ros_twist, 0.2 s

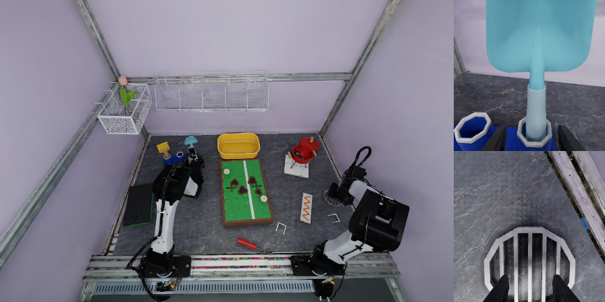R 290 -477 26, 31 -19 -93, -52 -85 0, 37. L 527 246 76, 97 26 -5, 26 -97 -3, 47. Camera -118 54 877, 64 0 -77, -1 -100 -1

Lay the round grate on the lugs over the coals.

right_twist: {linear: {x: -0.001, y: -0.002, z: 0.001}, angular: {x: 0.00, y: 0.00, z: 0.00}}
right_gripper: {position: 0.037}
left_twist: {linear: {x: -0.024, y: -0.008, z: 0.000}, angular: {x: -0.01, y: 0.04, z: 0.01}}
left_gripper: {position: 0.049}
